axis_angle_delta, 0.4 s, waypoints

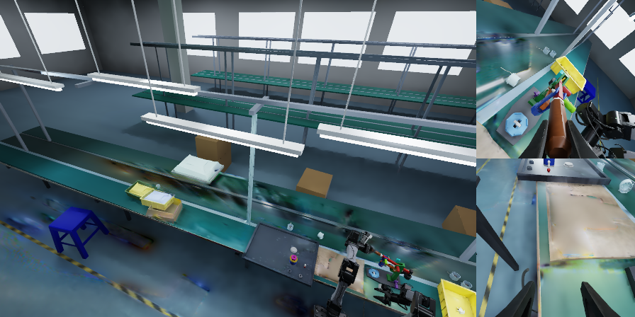R 223 -105 75, 27 83 -49, 96 -24 14, 53. L 418 -55 288, 16 -95 -27, -74 -30 61, 21. Camera -861 589 1754, 80 25 -54, 30 -95 0

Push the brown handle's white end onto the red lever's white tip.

right position: 0.0 0.0 0.0; rotation: 0.30 0.95 -0.05 0.1; gripper: 5.4
left position: 0.2 -1.6 -1.7; rotation: -0.01 0.70 -0.71 7.7; gripper: 0.0
